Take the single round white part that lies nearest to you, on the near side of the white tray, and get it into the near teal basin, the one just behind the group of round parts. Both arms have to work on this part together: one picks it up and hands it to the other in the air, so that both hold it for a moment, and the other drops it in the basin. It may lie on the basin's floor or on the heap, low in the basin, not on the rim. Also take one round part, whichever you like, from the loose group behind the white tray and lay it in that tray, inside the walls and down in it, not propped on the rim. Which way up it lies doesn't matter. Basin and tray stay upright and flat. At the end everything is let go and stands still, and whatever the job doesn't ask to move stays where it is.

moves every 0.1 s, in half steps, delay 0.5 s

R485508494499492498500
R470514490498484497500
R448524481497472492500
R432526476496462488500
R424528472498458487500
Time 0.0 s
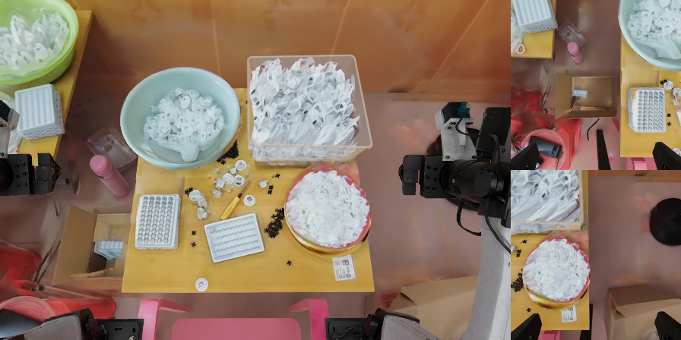C566 R579656317500587549600500500095 L401659318500589545600499502095

R427530473498458487500
R445524481499468488500
R447524483499468488500
R441524482498466487500
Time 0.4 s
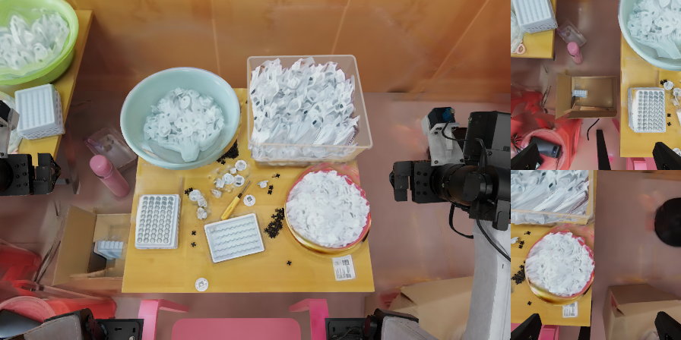C566 R572660315496589545599499512095 L401659318500589545600499502095

R448522481499470488500
R447524480499470488493
R444526479499468488493
R448522481500470490500
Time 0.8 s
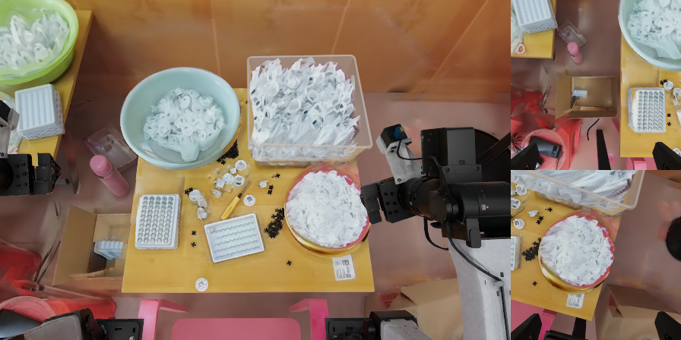C566 R561665310491591541595495532095 L401659318500589545600499502095

R445526481497468490493
R441528482497466490493
R447526483497470490500
R444530482496470488493
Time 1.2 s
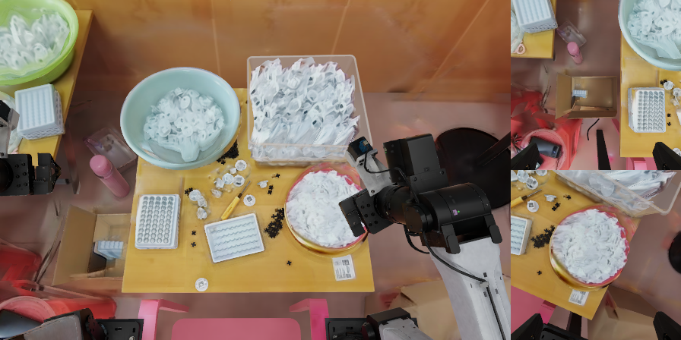C566 R550670307489592537586491550089 L401659318500589545600499502095

R441534482496468488493
R448530484497470490500
R445532484494468489493
R440532483496466488493
